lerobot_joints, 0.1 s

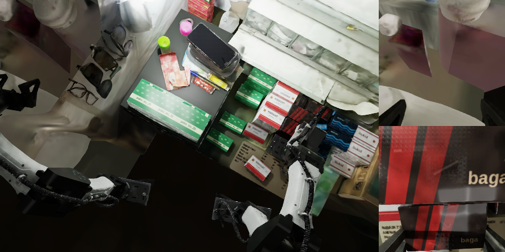R joints -21 81 48 -44 0 -1, 254 -328 63, 22 -9 -97, -35 -94 0, 84. L joints 65 92 95 -60 49 48, 268 513 298, 83 1 -55, 3 -100 2, 94. Camera 105 -11 951, 19 4 -98, 20 -98 0
{"right_j1.pos": -21.2, "right_j2.pos": 80.6, "right_j3.pos": 48.2, "right_j4.pos": -44.0, "right_j5.pos": -0.1, "right_j6.pos": -0.7, "right_grip.pos": 90, "left_j1.pos": 65.5, "left_j2.pos": 92.0, "left_j3.pos": 94.5, "left_j4.pos": -60.2, "left_j5.pos": 48.8, "left_j6.pos": 48.3, "left_grip.pos": 100}

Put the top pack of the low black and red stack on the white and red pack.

{"right_j1.pos": -20.2, "right_j2.pos": 77.5, "right_j3.pos": 52.3, "right_j4.pos": -50.5, "right_j5.pos": 0.3, "right_j6.pos": 0.6, "right_grip.pos": 89, "left_j1.pos": 65.5, "left_j2.pos": 92.0, "left_j3.pos": 94.5, "left_j4.pos": -60.2, "left_j5.pos": 48.8, "left_j6.pos": 48.3, "left_grip.pos": 100}
